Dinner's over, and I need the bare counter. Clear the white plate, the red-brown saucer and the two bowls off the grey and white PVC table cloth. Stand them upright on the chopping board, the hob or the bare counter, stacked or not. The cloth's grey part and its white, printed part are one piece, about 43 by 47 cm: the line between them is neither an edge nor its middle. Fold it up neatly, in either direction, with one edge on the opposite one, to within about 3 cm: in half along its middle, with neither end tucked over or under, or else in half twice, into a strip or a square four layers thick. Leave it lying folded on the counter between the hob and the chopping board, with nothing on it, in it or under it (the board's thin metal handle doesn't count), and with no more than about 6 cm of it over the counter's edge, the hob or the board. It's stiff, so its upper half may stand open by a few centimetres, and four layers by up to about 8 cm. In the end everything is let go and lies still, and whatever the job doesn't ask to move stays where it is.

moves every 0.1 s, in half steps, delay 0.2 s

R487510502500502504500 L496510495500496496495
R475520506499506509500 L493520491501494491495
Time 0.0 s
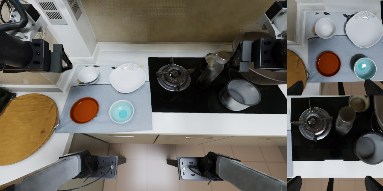C562 R572567305500588547600501496092 L434567306499589546600501500091

R455534513500510516486 L489534484500488484486
R440536515502516520486 L490538478504484477488
R436538510503520523493 L493538477507484474494
R434536509502522524488 L495540478508484472487
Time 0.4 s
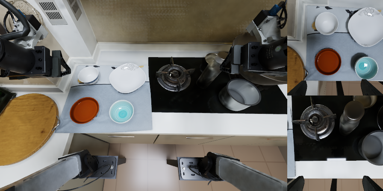C562 R565575308495590544599508494079 L430574303501590543599494509076

R433536511502524527488 L496540479509484470487
R432540513502526527495 L498542480509484470494
R452524506502522520500 L504524489509490477500
R453524504501522522488 L504524489509490477487
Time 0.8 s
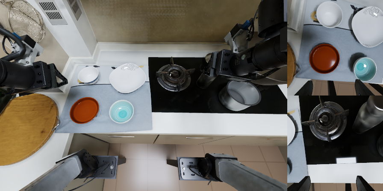C562 R555582310489589544597519487067 L427583299507590543597483519064

R446526512503522523488 L498530487510488476487
R434538512501522526494 L494540483509484473493
R452526506499518521500 L499524490508490479500
R451526508499518521489 L501524491511492478487
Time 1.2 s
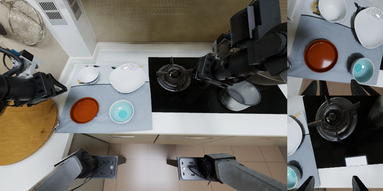C562 R545590312483588544593529478056 L425591295514589544591471530050

R442530514500520523489 L497528489511490478487
R432542513499520525495 L494542483510486476494
R451534508497518521500 L500524493511492481500
R453538509495518520491 L500522493511494481491
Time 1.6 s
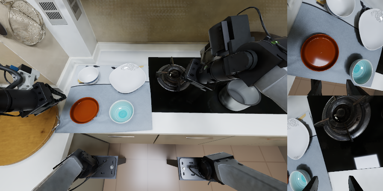C562 R537595314478586547588538472045 L423598292519587546584461538038

R445540514496520523491 L495528492512492479491
R432550513494520525500 L491542488512488477495
R451538508493516519500 L496530495510492483500
R451538508493518519500 L496528495510492480500
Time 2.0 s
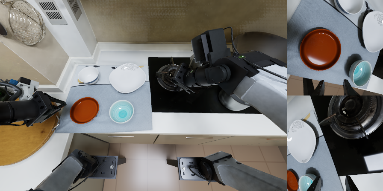C562 R528602316473584548582546466036 L421604289524584549576452545029

R445540514496518523500 L491532492511490478500
R433552514494520525500 L487546487508486475500
R455542505493516519500 L494532494510492483500
R452540506493518519500 L493528496510492483500
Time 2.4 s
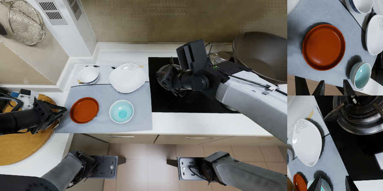C562 R518610318467581548573555458036 L418613285529581551564444552029

R445538514497518521500 L490532494511490481500
R433550514496518523500 L486546489510486476500
R456544504492516516500 L492532493510492483500
R460538504492516516500 L493524496511492486500
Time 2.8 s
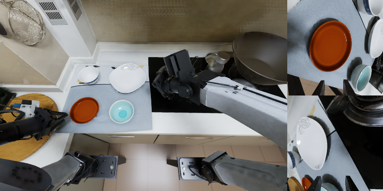C562 R509617321461577550563562453036 L416620282534577554552437557029

R462530510495516516500 L489522498512492488500
R459532510496514514500 L489526496510490487500
R466532505496514511500 L492522498510492487500
R474524505497512510500 L493514500511494490500
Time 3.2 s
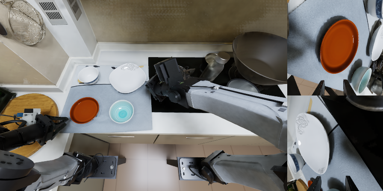C562 R503622322458575551556565449036 L415625280536574556544433560029

R478518505498510508500 L495510501511496493500
R481516505499508506500 L495508504510496495500
R484514504499508506500 L495506504509496496500
R484514504499506506500 L495506504509496496500
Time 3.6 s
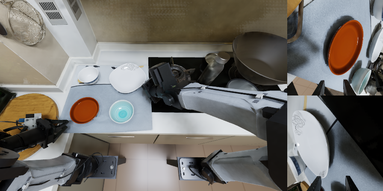C562 R499625323457574552550567446036 L414628279538572558539431561029

R484512504500506504500 L496506502509496496500
R482512503500506504500 L496506502509496496500
R485510502 L497504505509498496500
R492506502 L498500508508500498500
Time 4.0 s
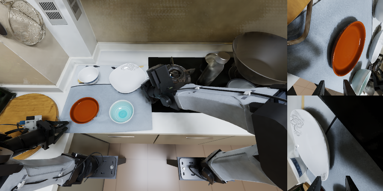C562 R497627323456573552547568444036 L413630278538571559535430562029

R495502501 L498498508509500501500
R496500502 L498496508509500501500
R495500501 L498494508509500501500
R495500501 L498494508509500501500
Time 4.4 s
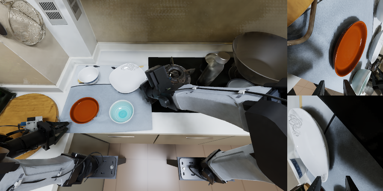C562 R497628323456573552546568443036 L413630278539570560535429561029

R497502501 L498496508506500501500
L497498505
hold
hold
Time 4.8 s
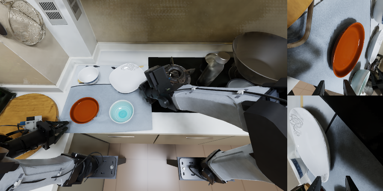C562 R496628323457573553546569443036 L413630279538569562535427559029

hold
hold
R486504508 L500512507
R471510517502498501500 L498522515
R468514525 L509528520
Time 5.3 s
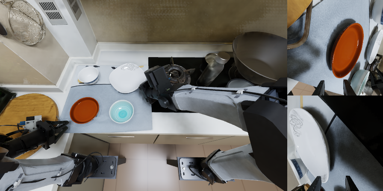C562 R496630323457574552546568443036 L412631279537569562537428558029

R467506536504500505500 L521528524498498492500
R467494543506500506500 L525526524498496492500
R467492543508500507500 L525524524498496492500
R470494538507500504493 L523518523496496491494
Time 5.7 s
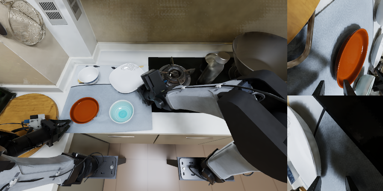C562 R493635325457575551547566442036 L412635283536569563538428558029

R472498535505500503493 L523514521496496491494
R479498527503500502492 L518508513496496491493
R484496523503500502495 L515508507495498492495
R487494518502500501490 L512506503494498494491
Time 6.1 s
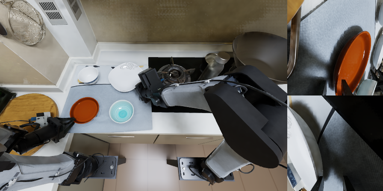C562 R490636328456573552546568443027 L414638286536568564537427557021

R491492515502500501492 L508506502496500495493
R491490515 L507504500496500495500
R491488515 L507504500
R491488515 L504500500
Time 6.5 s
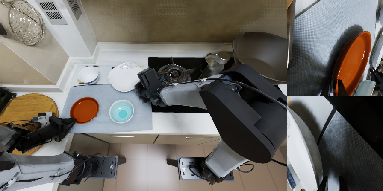C562 R490637329457573552546568443017 L415638286537568563535427558013

R493488512 L504500500
R495488509502500501484 L504500500497500498487
R496488507502500501484 L503500499498500499487
R497492505
